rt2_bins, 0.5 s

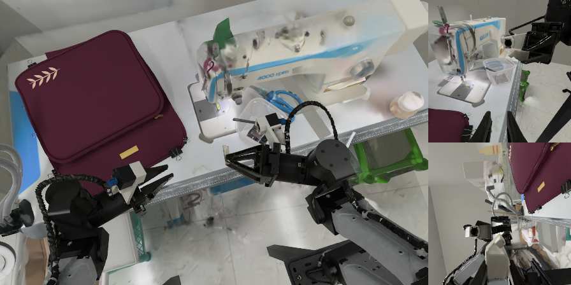R 274 -78 181, 42 90 -4, -9 -1 -100, 23. L 293 60 161, 27 -95 -15, -96 -28 2, 19. Camera 143 -10 751, 30 -7 -95, -29 -96 -1

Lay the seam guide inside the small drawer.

0 126 147 128 128 128 150 230 117 121 136 118 129 116 200
